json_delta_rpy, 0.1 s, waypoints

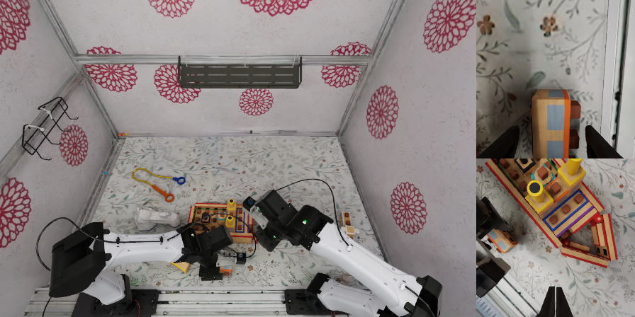R 162 -129 173, 30 32 -90, 73 -68 0, 3. L 102 8 30, 0 -29 -96, -100 3 -1, 67. Camera -130 -65 890, 63 1 -77, 0 -100 -1

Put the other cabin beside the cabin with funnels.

{"right": {"position": {"x": 0.4, "y": 0.4, "z": 0.3}, "rotation": {"roll": 0.0, "pitch": 0.2, "yaw": 0.0}}, "left": {"position": {"x": -2.9, "y": 8.1, "z": -11.3}, "rotation": {"roll": 1.7, "pitch": 1.1, "yaw": 0.1}}}
